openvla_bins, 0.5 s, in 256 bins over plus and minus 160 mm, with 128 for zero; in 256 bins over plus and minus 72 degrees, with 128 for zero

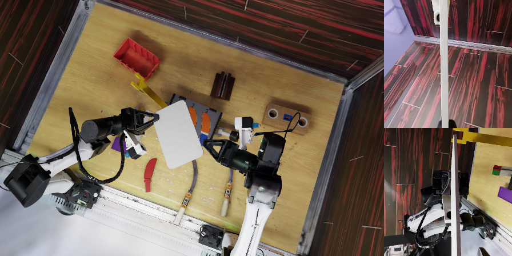R 49 47 1060, -83 -39 41, 36 20 91, 48. L -111 -30 1149, 94 -15 -32, 35 21 92, 4. Camera 1469, 0 -21 -98

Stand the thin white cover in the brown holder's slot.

128 128 128 128 128 128 133 128 128 128 128 128 128 0
